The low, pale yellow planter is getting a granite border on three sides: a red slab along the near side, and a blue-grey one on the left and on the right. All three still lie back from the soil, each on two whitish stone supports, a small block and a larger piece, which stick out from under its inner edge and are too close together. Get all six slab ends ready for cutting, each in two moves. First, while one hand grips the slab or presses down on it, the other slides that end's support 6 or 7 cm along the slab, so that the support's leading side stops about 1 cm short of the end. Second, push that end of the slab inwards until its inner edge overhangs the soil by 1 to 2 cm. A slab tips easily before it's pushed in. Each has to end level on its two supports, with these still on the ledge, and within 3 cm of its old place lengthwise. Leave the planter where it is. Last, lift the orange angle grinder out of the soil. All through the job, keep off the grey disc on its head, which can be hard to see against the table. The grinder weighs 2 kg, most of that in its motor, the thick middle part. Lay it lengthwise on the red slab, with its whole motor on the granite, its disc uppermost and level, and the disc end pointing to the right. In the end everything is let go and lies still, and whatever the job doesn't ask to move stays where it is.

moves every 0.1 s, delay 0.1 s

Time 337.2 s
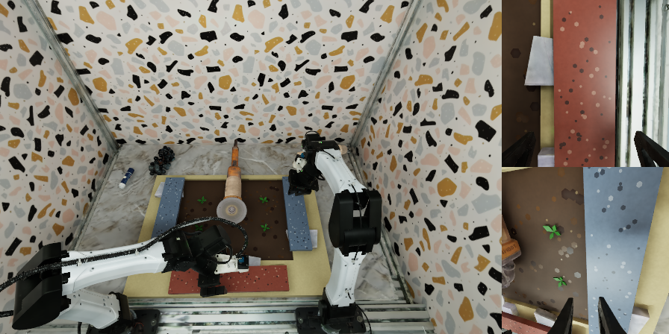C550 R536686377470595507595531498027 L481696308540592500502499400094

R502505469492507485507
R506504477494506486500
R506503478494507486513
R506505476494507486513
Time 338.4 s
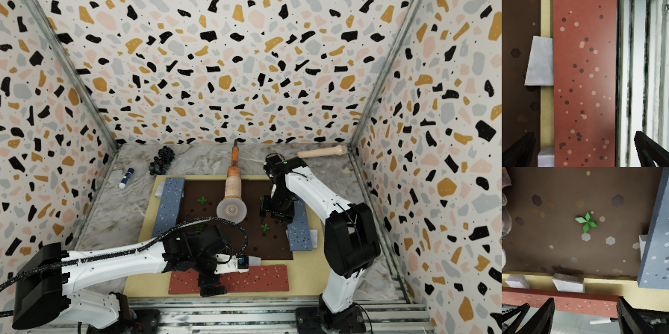C550 R515688347479597485597519486065 L481696308540592500502499400094

R499513475495507486507
R501512481496505488500
R500512484497506488513
R502513487498506489513
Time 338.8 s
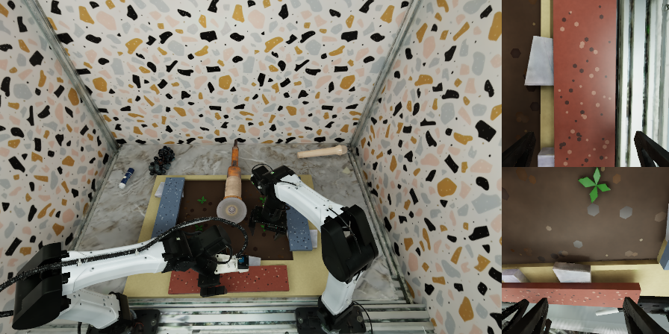C550 R509690337482596478597514483077 L481696308540592500502499400094

R502514487498506489507
R501513490499504490500
R503511496500504490500
R507509503502504491500
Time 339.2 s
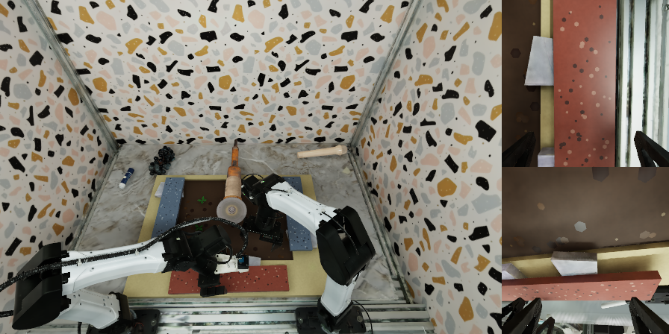C550 R505693329484595472597510480083 L481696308540592500502499400094

R509510504502503491506
R511512504502503491506
R510512504502502490500
R510512504502502490500
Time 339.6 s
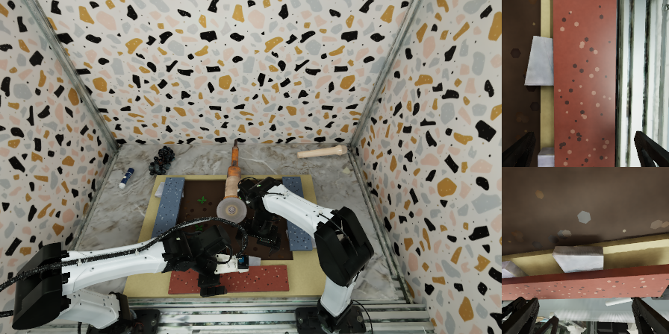C550 R503693327484594470597509477089 L481696308540592500502499400094

R509511505503501491500
R510513506503501491500
R511513506502501491500
R512511508503501491500
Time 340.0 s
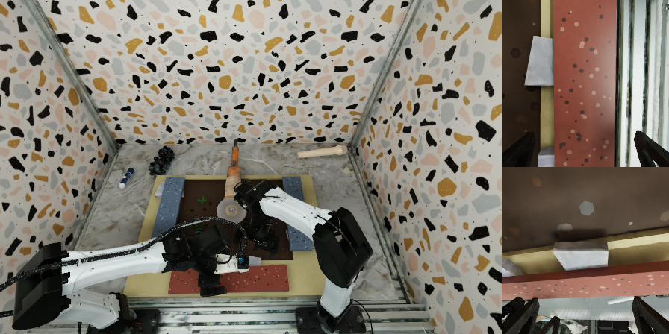C550 R501694324485594469597508477089 L481696308540592500502499400094

R513511510503501491500
R514511511504501490500
R515511512504501490500
R516511512504500490500
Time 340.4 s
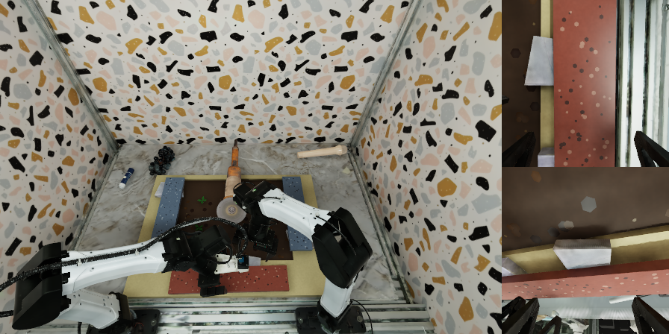C550 R500694323484594469597508476089 L481696308540592500502499400094

R516511512504500491500
R516510512504500491500
R514509510503500492500
R512507509503500493500
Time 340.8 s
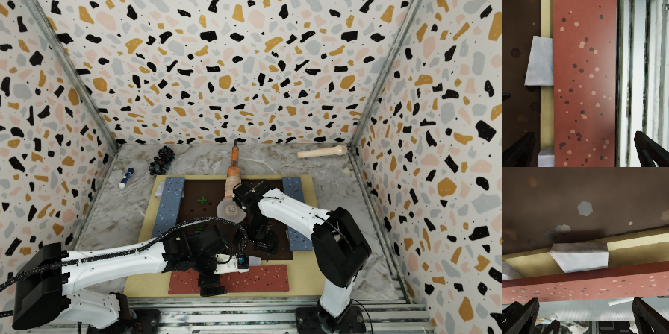C550 R501696324487594470597506476089 L481696308540592500502499400094

R508504506502499495500
R505501503502499497500
R502500501
hold
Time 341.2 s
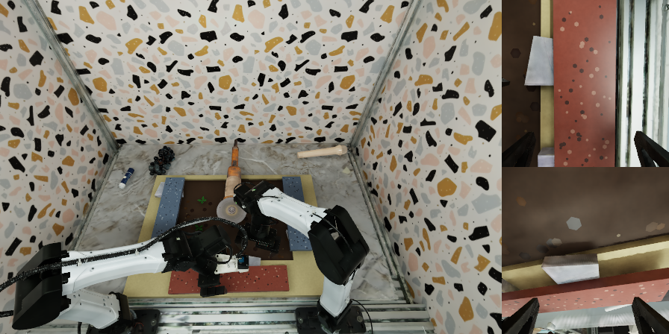C550 R504697326492596472597501476089 L481696308540592500502499400094

hold
R500498499
R499498499
R499498499
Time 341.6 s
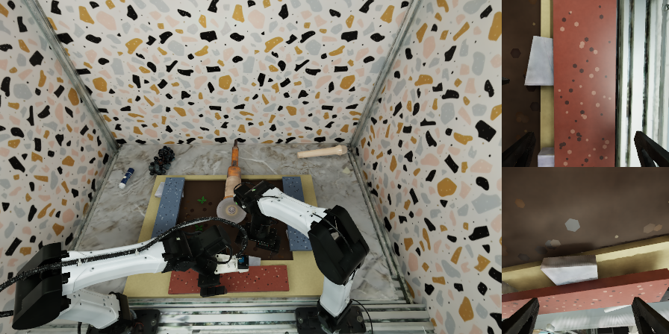C550 R504697326493596472597501476089 L481696308540592500502499400094

hold
hold
hold
R499499500
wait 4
R496506499500498501500 L501508500
R494512498500497501500 L501515500
R491519498500496501500 L501523500
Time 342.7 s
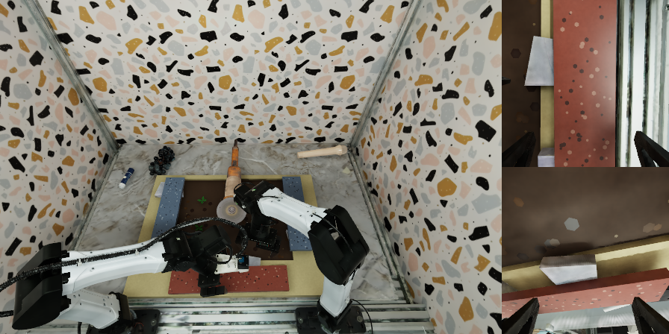C550 R504697326492596472597501477089 L481696308540592500502499400094

R491524497499496500500 L501525500
R493522496499496500500 L503517501
R493520497499497500500 L505512502
R494518498 L505510503
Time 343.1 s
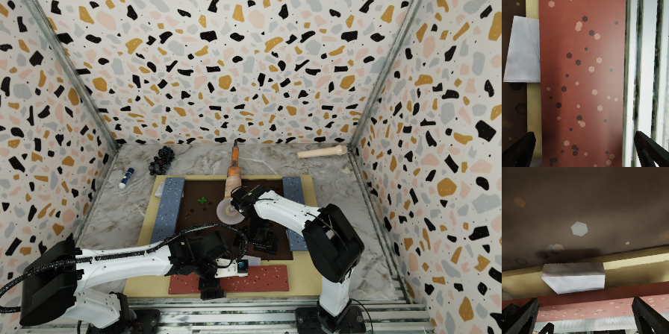C550 R502702326493596472598502480089 L480704308539592499502499400094

R494518497499498500500 L503511502
R495517497 L502510501
R496516497499498499500 L502506501
R496515497 L503503501
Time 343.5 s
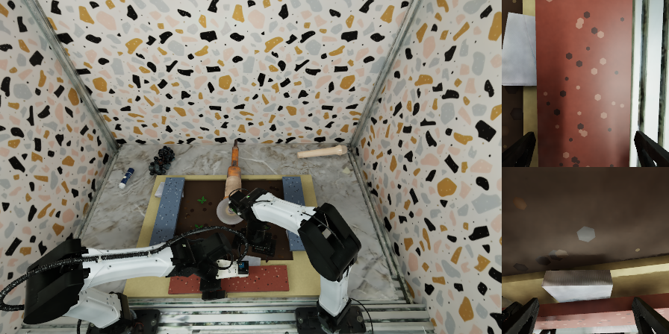C550 R501704326493596472598502481089 L481706308539592500502499400094

R496516496499498499500 L501502501
R497517496 L501502500
R498514496 L500503500
R499512497 L500503500
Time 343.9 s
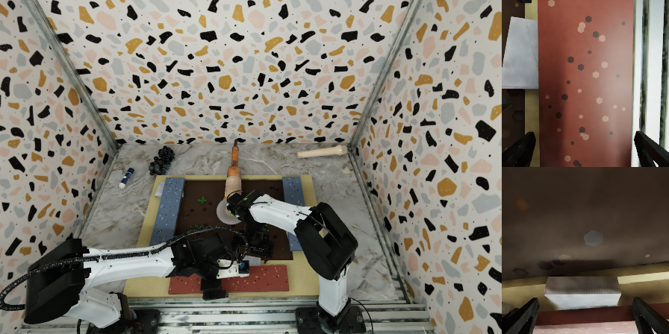C550 R499707325493596472599502483089 L481706308540592500502499400094

R499509497 L499503500
R500509497
R500509497
R500509497
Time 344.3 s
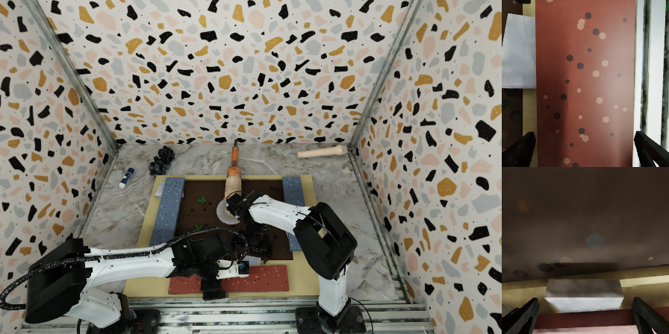C550 R499707325493596472599503483089 L481707308540592500502499400094

R500507497
R500504498
hold
hold
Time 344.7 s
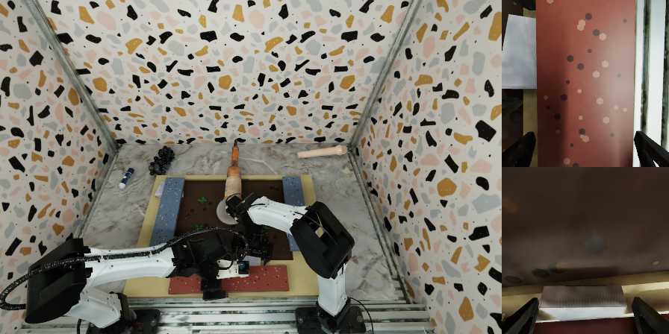C550 R499709324494596471599501484089 L481707308540592500502499400094

hold
R501500500500500500492 L500500499500499500492
R501500500500500500492 L500500499500499500492
R500500500500500500485 L500500500500499500485
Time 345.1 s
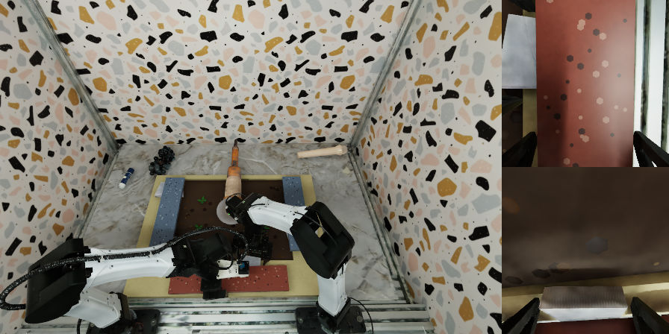C550 R499709324494596471599501484084 L481707308540592500502499400089

R500499500500500500485 L501499500500499500485
R500499500500500500485 L501499500500500500485
R501499500500500499485 L501499501500500500485
R502499500500500499485 L501499501500500500492
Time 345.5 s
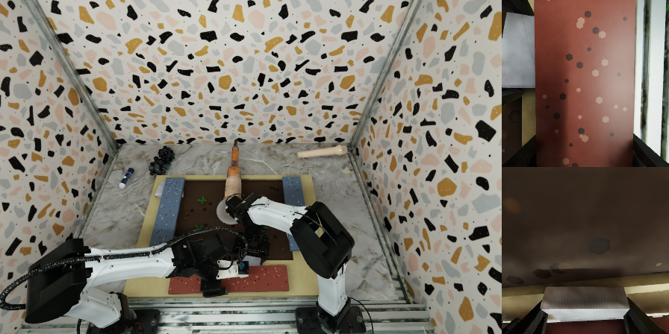C550 R499710324493596471599502484069 L481707308540592500502499400076

R502499500500500499492 L501499501500500500492
R502499500500500499492 L501499501500500500492
R502496500500500496492 L501493500500500496490
R502493500500500493490 L501488501500499492490
